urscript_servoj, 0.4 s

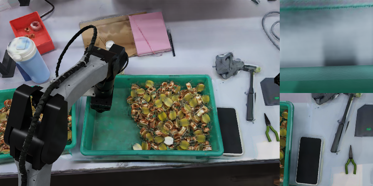R joints -13 77 98 -84 -7 -12, 274 -345 311, 46 2 -89, 0 -100 -2, 93. L joints -26 126 99 -68 -11 -111, 371 150 41, 0 21 -98, 100 -9 -2, 57. Camera 24 35 753, 47 -3 -88, -6 -100 0
servoj([-0.2339, 1.3465, 1.7052, -1.4684, -0.1234, -0.2073]) # right
rq_move(0) # right
servoj([-0.4611, 2.2072, 1.7256, -1.1849, -0.1883, -1.9447]) # left
rq_move(98) # left

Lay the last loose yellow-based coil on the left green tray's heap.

servoj([-0.4513, 2.2202, 1.6879, -1.1160, -0.1895, -1.9261]) # left
rq_move(96) # left
